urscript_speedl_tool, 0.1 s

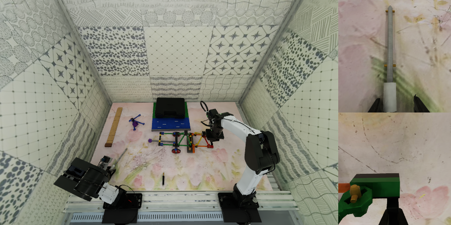R 272 797 426, 0 100 2, 100 0 -5, 10. L -362 858 260, 33 72 61, 90 -5 -43, 38. Camera 877, -1 77 64, 100 1 0

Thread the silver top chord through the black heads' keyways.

speedl(in_tool([0.000, 0.000, 0.000, 0.00, 0.00, 0.00]), a=5) # right
rq_move(255) # right
speedl(in_tool([0.000, 0.000, 0.000, 0.00, 0.00, 0.00]), a=5) # left
rq_move(148) # left
